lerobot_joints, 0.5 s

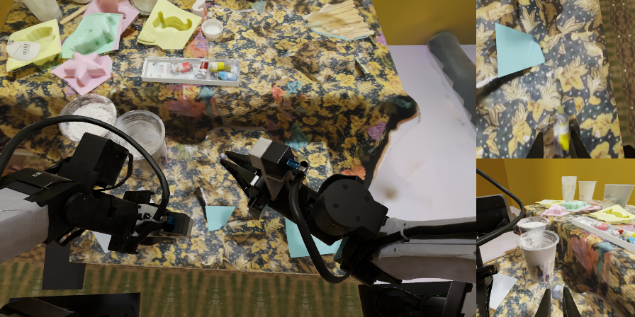R joints 55 101 24 75 2 0, 245 39 143, 59 80 -3, 80 -59 0, 9. L joints -19 78 30 -36 33 79, 160 159 17, -9 -54 -84, -99 17 -1, 22. Camera 71 40 562, 39 -3 -92, -3 -100 2
{"right_j1.pos": 55.5, "right_j2.pos": 100.7, "right_j3.pos": 23.7, "right_j4.pos": 75.2, "right_j5.pos": 2.4, "right_j6.pos": 0.2, "right_grip.pos": 10, "left_j1.pos": -19.4, "left_j2.pos": 78.4, "left_j3.pos": 30.4, "left_j4.pos": -36.2, "left_j5.pos": 32.6, "left_j6.pos": 79.1, "left_grip.pos": 24}

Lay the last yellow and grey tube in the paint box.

{"right_j1.pos": 55.5, "right_j2.pos": 100.7, "right_j3.pos": 23.7, "right_j4.pos": 75.2, "right_j5.pos": 2.4, "right_j6.pos": 0.2, "right_grip.pos": 4, "left_j1.pos": -20.0, "left_j2.pos": 78.9, "left_j3.pos": 30.3, "left_j4.pos": -36.1, "left_j5.pos": 32.3, "left_j6.pos": 78.1, "left_grip.pos": 13}
